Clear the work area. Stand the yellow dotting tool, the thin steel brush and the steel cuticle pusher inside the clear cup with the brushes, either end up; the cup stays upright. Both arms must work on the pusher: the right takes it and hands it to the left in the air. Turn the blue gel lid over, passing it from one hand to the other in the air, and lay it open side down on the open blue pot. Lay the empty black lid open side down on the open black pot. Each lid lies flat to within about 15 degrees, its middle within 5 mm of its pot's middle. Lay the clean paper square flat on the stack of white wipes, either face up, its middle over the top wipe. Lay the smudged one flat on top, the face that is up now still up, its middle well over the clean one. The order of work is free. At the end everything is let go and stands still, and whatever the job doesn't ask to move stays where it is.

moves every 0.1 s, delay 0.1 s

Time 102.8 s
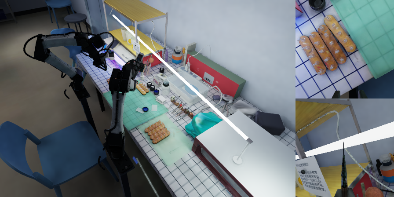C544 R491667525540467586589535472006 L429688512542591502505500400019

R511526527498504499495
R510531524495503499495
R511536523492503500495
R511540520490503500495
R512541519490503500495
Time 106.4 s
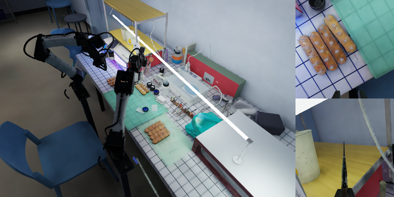C544 R491679550526487596595520477006 L429688512542591502505500400019

R506523486506509505495
R505517485508509505495
R503509485509510506495
R502501485511510506495
R502492485511510507495
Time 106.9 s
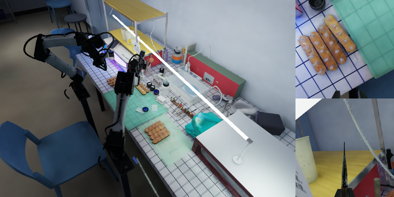C544 R493681546532477592593525474006 L429688512542591502505500400019

R500479484513509507495
R499458480516505504495
R498442477517503502495
R496441480517501501495
R496430484519501501495
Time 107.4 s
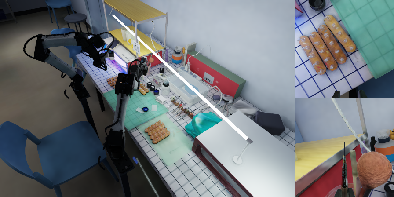C544 R496693543540485590590526464006 L429688512542591502505500400019

R495421488521500501495
R494421488521500501495
R494421488521500501495
R493422489521500501495
R496426489521501501495
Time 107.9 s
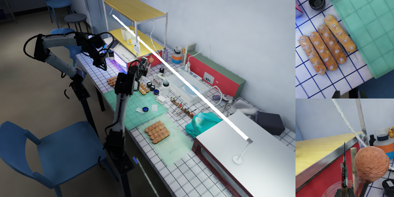C544 R496692542541484590590526464006 L429688512542591502505500400019

R496437490518500500495
R495457493513500500495
R495477496507499500495
R496494499
R497503501
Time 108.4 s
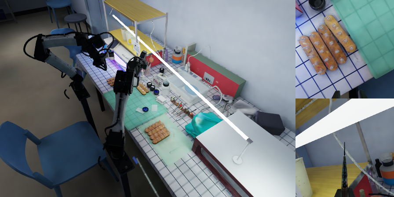C544 R496673539542469585589533468006 L429688512542591502505500400019

R499505501
R499505501
R499504501
R499503501
R500503501
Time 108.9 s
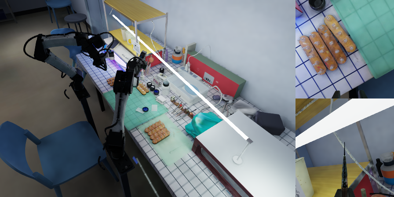C544 R496674539542469586589533469006 L429688512542591502505500400019

R499503501
R499502501
R499502501
R499502501
R500502501
R500502501
R500502501
R500502501
R500505502
R500508503498499499495
R500510503
R500513504497499499495
R500515504496498499495
R500518505495498498495
R500520506495498498495
R500522507494498498495
R500524507494497498495
R501525507493497498495
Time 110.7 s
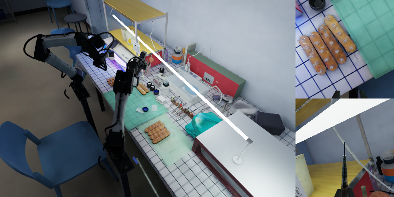C544 R495675540541471587589532469006 L429688512542591502505500400019

R501527508492497497495
R503528509492498497495
R503529509491498497495
R504529510491498498495
R504527509492498498495
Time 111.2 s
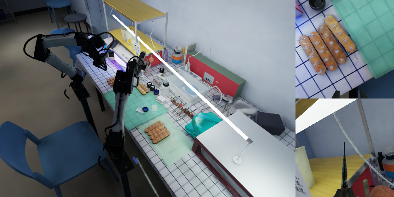C544 R494678541538475589591530470006 L429688512542591502505500400019

R504525510492498498495
R504524511492498497495
R504524511491497497495
R505523511492498497495
R506524511491498498495
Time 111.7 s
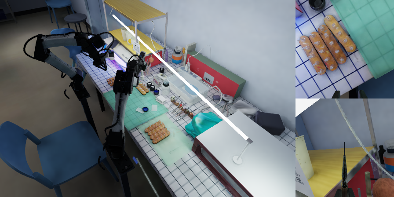C544 R493681543535481592592527470006 L429688512542591502505500400019

R507523511492498498495
R508524511491498498495
R508524510492498498495
R508525511491498498495
R508525511491498498495
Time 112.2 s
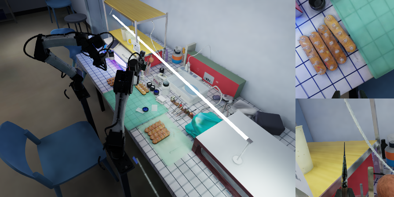C544 R493683545533488594592524470006 L429688512542591502505500400019

R508527511490498498495
R508529510491498498495
R507532510490498498495
R507534511490498498495
R507535511489497498495
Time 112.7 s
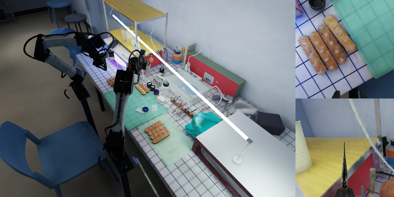C544 R493684547532493595593521470006 L429688512542591502505500400019

R507535511490497499495
R507533509491498499495
R506530507493498499495
R506529505495499499495
R506527505496499499495
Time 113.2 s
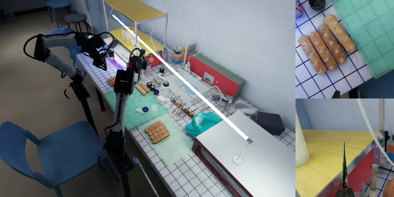C544 R493686549530500595594519471006 L429688512542591502505500400019

R507525505497499499495
R507525505497499499495
R506523503497499499495
R505515501
R503502501
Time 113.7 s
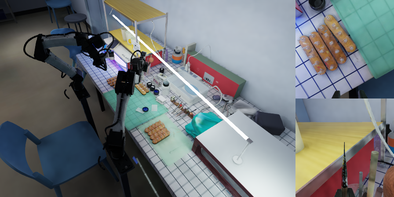C544 R494693550529503596594517471006 L429688512542591502505500400019

R502494501
R501493501
R500496500
hold
hold
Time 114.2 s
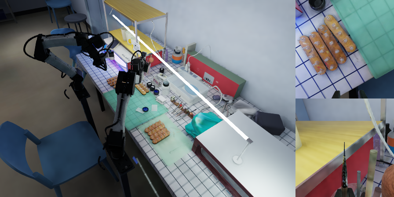C544 R494693550528503596594517472006 L429688512542591502505500400019

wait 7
R500499499501500500514
R500499499501500500513
R500499499500500500511
hold
hold
hold
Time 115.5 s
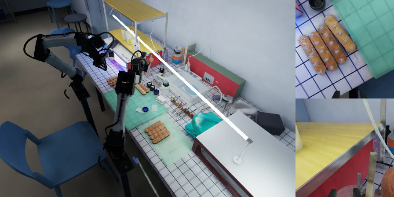C544 R494692550528502596594517472018 L429688512542591502505500400019

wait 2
R499497493
R499491487
R496485474
R493465465505500500500
R491456460507500499500
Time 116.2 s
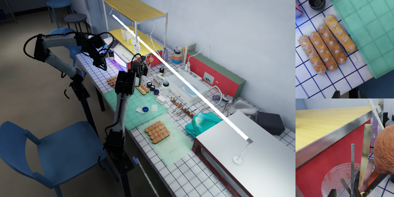C544 R494700544528510595594515470018 L429688512542591502505500400019

R494451460508499502500
R497452460508498505500
R499456463508498506500
R504459462507497510500 L510502490500498501537
R506465461505496512500 L521503481499497502537
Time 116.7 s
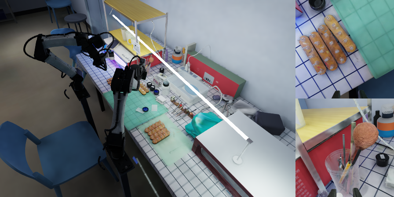C544 R492694527528512595594518471018 L429688512542591502505500400028

R507468459504494514500 L530504474499495503519
R507469459503494515538 L537501477499491502500
R505473459502493517538 L541497479500488500500
R502478460500492517520 L543494479500487497500
R501483459498491518500 L543493478500487496500
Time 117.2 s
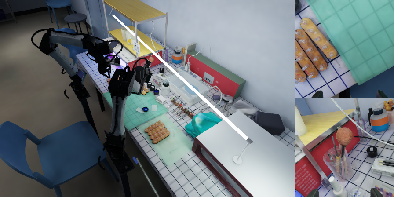C544 R498687510522515596591533474055 L438692500533595500504498400055

R502487458496491518500 L543495477500487497500
R501489457496491519500 L542496477500488498500
R500491457495491519500 L542496476500489498500
R499492457495490520500 L542497475500489499500
R498493457494490520500 L541498474500490499500
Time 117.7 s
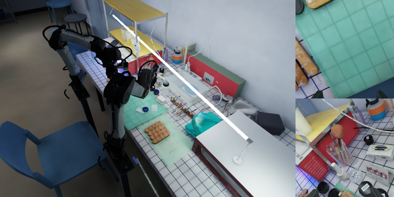C544 R503683493513521597585548478055 L451693489530595502513497401055

R498494455494490520500 L540499474500490500500
R496495454494489520500 L538500474500490500500
R495497455494489520500 L537501474500490501500
R494498454493489520500 L534503474501491502500
R492498454493488521500 L532505474501491503500
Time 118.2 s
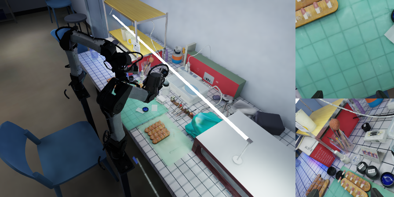C544 R509679476503527596575563480055 L467693477530595501521495402055

R491498453493488521500 L529507475502491504500
R491497453494488521500 L527509475502491506500
R491495454494487520500 L526510476502492506500
R491489455496487519500 L524511477502492507500
R491483456497487518500 L522514477503492507500
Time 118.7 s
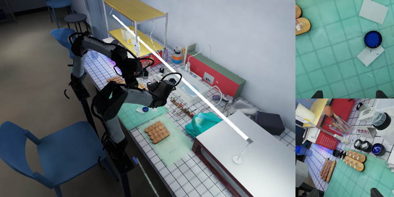C544 R513680457490534594560577479055 L483695465529596501529492404055

R490483455497487518500 L522517477503492508500
R488485455497487520500 L520519477503493508500
R487491455497487522500 L512521484503494508500
R483496457496487524500 L503520491504495508500
R479494461497488523500 L496518496504496508500
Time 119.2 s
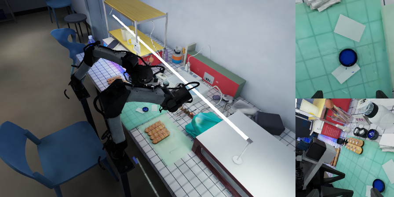C544 R520676441478537590551583479055 L495698455526597501535491407055

R479488466499490521500 L497515497504497506500
R479484475501493518500 L495514498503497506500
R478483486502495515500 L494518499503498505500
R480483495502496512500 L494521500503499505500
R485485499502498510500 L494524500503499505500
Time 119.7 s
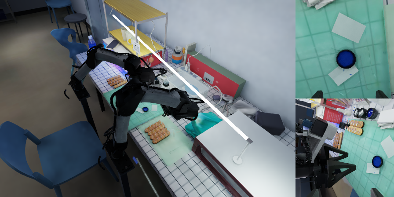C544 R518677430466537587543588479055 L496701454524597502537492408055

R490487500502499510500 L494525500503499505500
R491488501502500510500 L495525499503499504500
R492488501502500510500 L497524498503499503500
R492489501501501510500 L498524498502499502500
R493490500501501509500 L499522497
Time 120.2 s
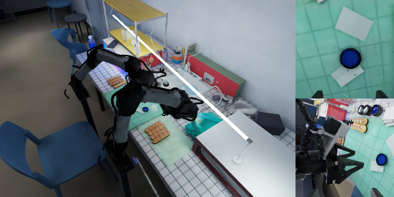C544 R517676430464535586542589481055 L495705455520598503538495408055

R493494500500501508500 L498519498
R495496499500500506500 L499513497
R497498500499500503500 L499511497
L498510498
L498510498
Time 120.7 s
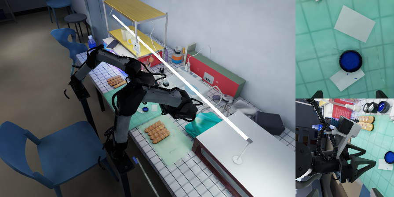C544 R515674430462532587536592482055 L495707455520598503538495408055

L498510498
L498510499
L498510500
L499509502
L499506503
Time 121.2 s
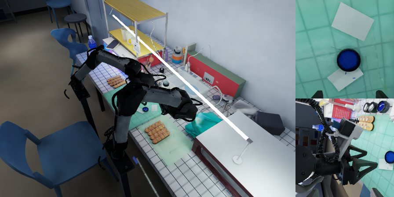C544 R515674430462532587535592482055 L494709453520598503538495408055

L500502502
hold
hold
hold
hold
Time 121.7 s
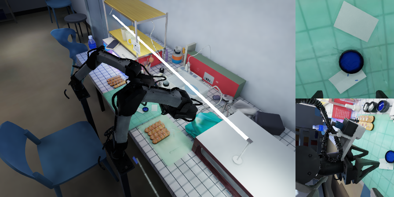C544 R515674430462532587534592481055 L494710454519598505539497408055

L502506499500492500500
L504513498501484501500
L506520497501478501500
L507519495500475500500
L503508498500481500500
L502503500500485500500
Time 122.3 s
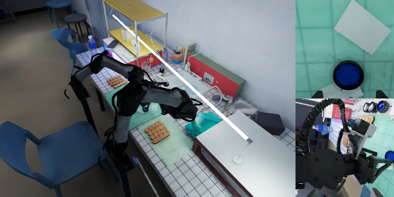C544 R516674430462532587535592481055 L497719453517598509556498417055

L501502502500489500500
L500504502501491501500
L499507503501492501500
L500504502501494501500
L500501502501497501500
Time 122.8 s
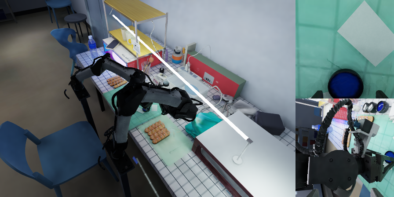C544 R516674430463532587535592481055 L498722453516598511566498425055

L501501502
L501502502
L501503502
L501502502
L502501502
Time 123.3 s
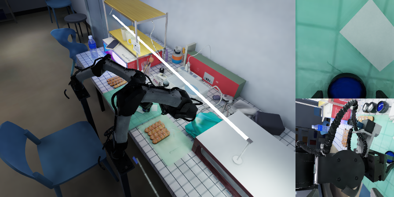C544 R516674430463533587536592481055 L498724453515598512567499426055

L501501502
L501501503
L501500502
L501500502
L501500502
L501499502
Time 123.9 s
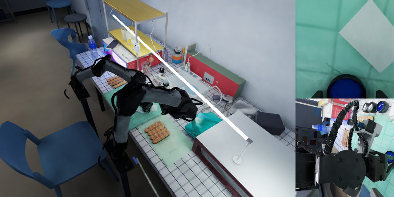C544 R516674430463533587536592481055 L498725453515598512567499426055

L501498502
L501498501
L500498501
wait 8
L500499500500500500479
L500499500500500500479
L500499500500500500488
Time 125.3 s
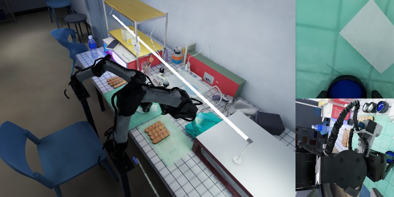C544 R516674430463533587536592481055 L498725453515598512567499426043

L500499500500500500495
L500499500500500500495
L500499500500500500495
L500499500500500500505
hold
R496500504500500503500 L500484500500500499500
R493500507500500505500 L500469501500501498500
R491500510500500506500 L499458501500501497500
R488500515500499509500 L496453505500504490500
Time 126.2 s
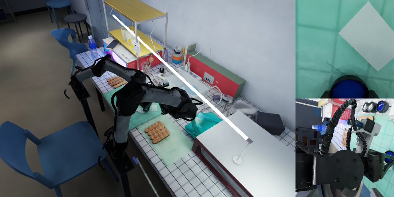C544 R515674430462533587535592481055 L498723453516598512567498426039

R487499518500500510500 L492449509500507484500
R487499519501501512500 L493448512499510478500
R486498520501501513500 L506447506497512470500
R488496520502502513500 L513455502496513467500
R488496521502502513500 L513462501497513467500
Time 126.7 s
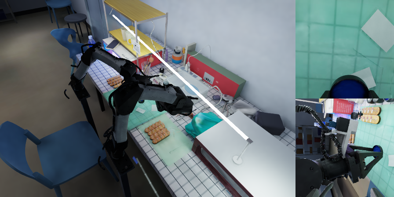C544 R509674436457531585526594478055 L490710460529595513561492421039

R488496521502502513500 L514463500497513467500
R489495521502501513500 L515460499497514466500
R489495522502501513500 L515457499497514465500
R489495522502501513500 L514455499497514465500
R488495521503501513500 L514454501497513465500
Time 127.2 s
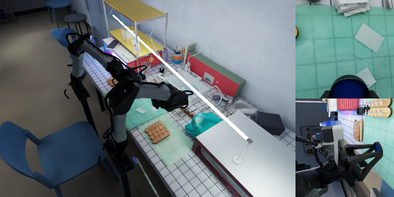C544 R504675443453528584514596476055 L487704464556583506545477414039

R489494521503501513500 L514454501497513464500
R490494521503501513500 L512453501497513464500
R490494522503500513500 L512451504496513464500
R491493523504500512500 L512448504496513463500
R491491523504499511500 L510446502495515463500
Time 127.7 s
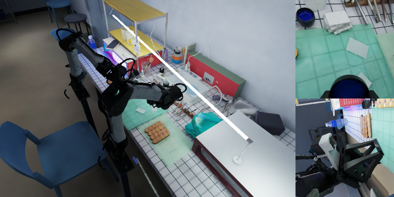C544 R498675449451522584500597474055 L485699468577563498524468409039

R490490522504499511500 L507445499495516463500
R490489522504499510500 L505444498495517463500
R489489522504498510500 L503442498495517462500
R489488522504498509500 L501440498496518461500
R490488521504498508500 L499440496496518462500
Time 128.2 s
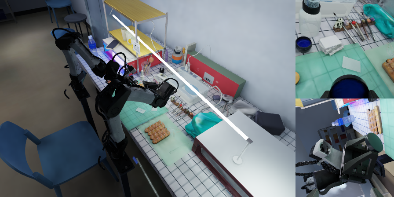C544 R493676456448516584485595473055 L484693473591539487503463407039

R492490518504499507500 L498440495497517464500
R494492516503499506500 L497443493497516467500
R498495512503500504500 L496453492498513474500
R498499511502500503500 L495461492499512477500
R498504511501501504500 L493469493500511480500
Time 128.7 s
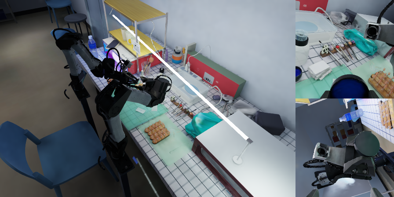C544 R489671461446509584478595476055 L484682475596513476483462409039

R496507512500500504500 L492473495500511480500
R497507512500501504500 L491474497500510481500
R498506512500501504500 L491473496500510481500
R500506510500502503500 L492475495501509483500
R502506508 L492478493501508486500
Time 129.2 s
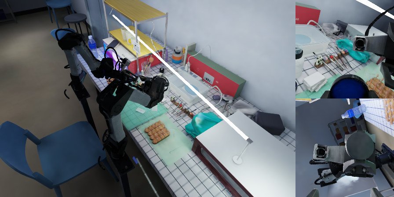C544 R487671463444506582474593475055 L483679476596501471474464411039

R503507506 L493481493501507489500
R503508506 L492484493501506490500
R502509506 L493485494501506491500
R502509506 L493486495501505492500
R502507504 L494488496501504493500
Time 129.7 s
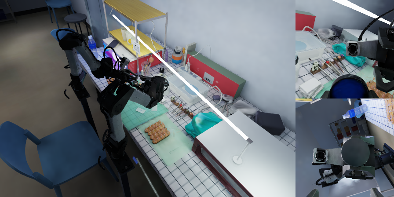C544 R487671464444505583472593475055 L483676475595496468469465412039

R502503503 L496489497501503494500
R501500502 L498491498500502495500
L499494499500501497500
L500498500
hold
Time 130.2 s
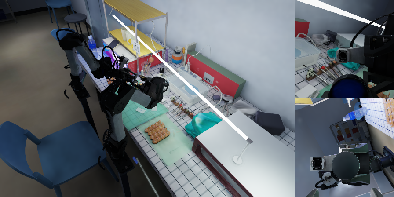C544 R488672465446505584472593476055 L481673474593491464463468413039

L501502501
L501502501
L501502501
L501502501
L501502501
L500502500
L500502500
L500502500
L500502500
L500502500
L500502500
L500502500
L500502500
R495501507
R492501513
R491501516
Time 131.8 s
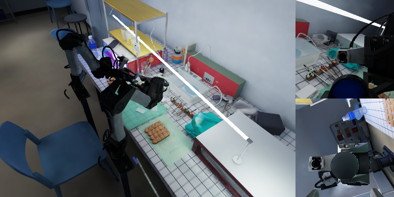C544 R486673466445506583472593475055 L482673474593491465464468412039

R495497516
R499493515503502498500
R500491514503503497500
R502490513504502497500
R502488513504502497500
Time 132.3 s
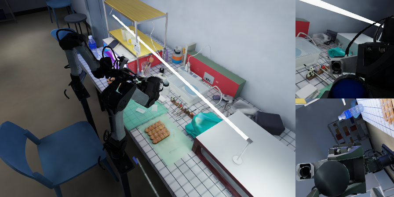C544 R482676470443507582470591472055 L482674474593491465464468412039

R502487513504502497500
R501487515504502497500
R500486514505502497500 L500497498
R500487512505501497500 L500498499
R499486509505500497500 L500497497
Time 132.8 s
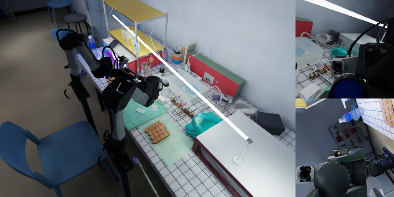C544 R482677472445508583470591472055 L482674476594492467466468412039

R499487508504499497500 L499497496
R499487508504499497500 L499498495
R499487508504499497500 L499498496
R499488507504499497500 L499498495
R502493502502501498500 L500498498
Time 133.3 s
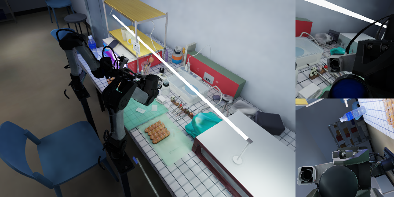C544 R480674474444507583472592474055 L482674475594492466465468412039

R507498499 L501498500
R506499499 L501498501
R505499499 L501498502
R503498499 L501498502
R503499499 L501498502
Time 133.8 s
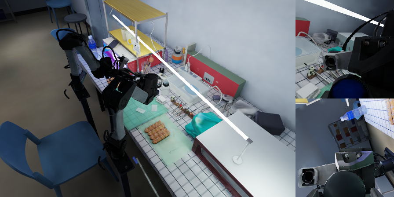C544 R480674475444506583473593474055 L481674475593492465464468412039

R503499499 L501498502
R502499499 L501498501
R501498499 L501498502
L501498501
L501498501
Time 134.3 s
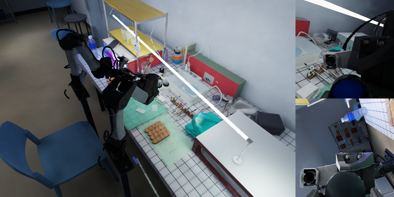C544 R481674475445506583473593475055 L481674475593492465464468412039

L501498501
L501498501
L501498501
L501498501
L501498501
L501498501
L501498501
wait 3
R499500500501499500479
